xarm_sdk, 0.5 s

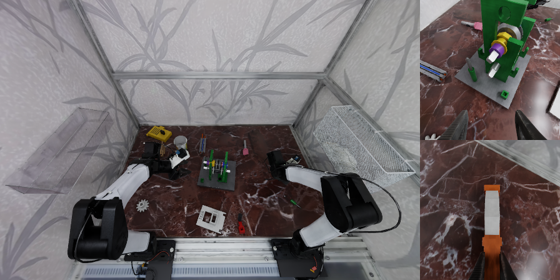R 335 -355 48, 37 -57 -73, -82 -57 3, 17. L 316 167 152, 28 -78 -56, -94 -35 1, 54. Camera -51 61 800, 64 -1 -77, -1 -100 0
right.set_servo_cartesian([334.9, -354.9, 47.6, 177.6, -43.2, -53.3])
right.set_gripper_position(155)
left.set_servo_cartesian([316.1, 167.3, 151.8, 178.9, -56.1, -68.6])
left.set_gripper_position(486)

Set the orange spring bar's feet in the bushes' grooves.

right.set_servo_cartesian([342.4, -354.1, 58.3, 180.5, -44.6, -55.3])
right.set_gripper_position(17)
left.set_servo_cartesian([316.2, 167.3, 151.7, 178.9, -56.0, -68.7])
left.set_gripper_position(495)
